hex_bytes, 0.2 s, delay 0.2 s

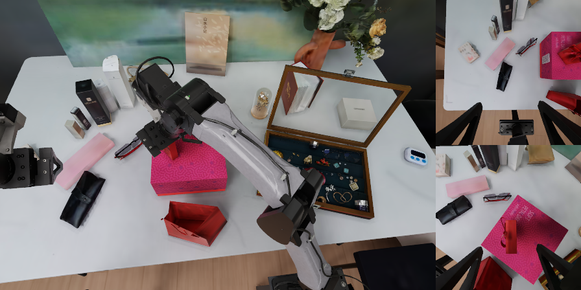R -120 525 349, -32 88 35, 73 0 68, 92. L -362 459 215, -4 89 45, 99 -1 12, 92. Camera 758, 2 86 52, 100 -3 0

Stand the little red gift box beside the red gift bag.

7CB81E8CE7F37F081762B800800800800800800000
